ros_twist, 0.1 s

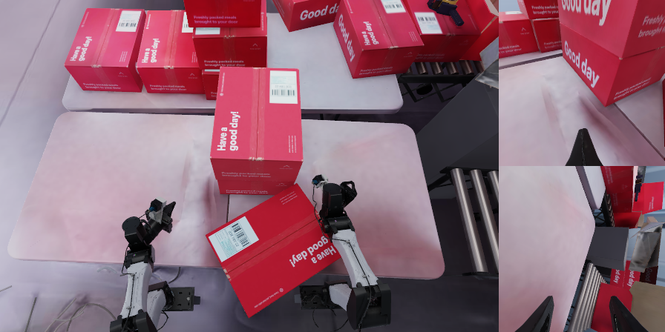R 370 -378 212, 67 -58 -46, 27 -38 88, 56. L 318 274 192, 83 -48 -28, -49 -87 1, 0. Camera -17 0 1248, 42 -1 -91, -1 -100 1

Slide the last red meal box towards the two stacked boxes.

right_twist: {linear: {x: 0.038, y: 0.043, z: -0.022}, angular: {x: 0.49, y: 0.08, z: 0.39}}
right_gripper: {position: 0.045}
left_twist: {linear: {x: 0.000, y: 0.000, z: 0.000}, angular: {x: 0.00, y: 0.00, z: 0.00}}
left_gripper: {position: 0.000}
